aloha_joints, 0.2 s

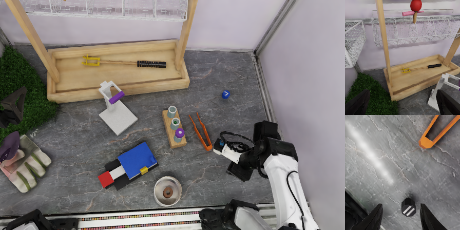R joints -15 66 44 -66 -11 -72, 173 -319 84, 9 17 -98, 83 -56 -2, 53. L joints 25 53 53 -11 39 8, 326 333 346, 95 -25 -17, -25 -97 -1, 90. Camera 5 -6 865, 42 -13 -90, -6 -99 11
[0.434, 0.929, 0.919, -0.197, 0.675, 0.145, 0.99, -0.261, 1.145, 0.766, -1.153, -0.195, -1.260, 0.59]

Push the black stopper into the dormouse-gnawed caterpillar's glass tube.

[0.434, 0.929, 0.919, -0.197, 0.675, 0.145, 1.00, -0.274, 1.130, 0.739, -1.115, -0.195, -1.273, 0.60]
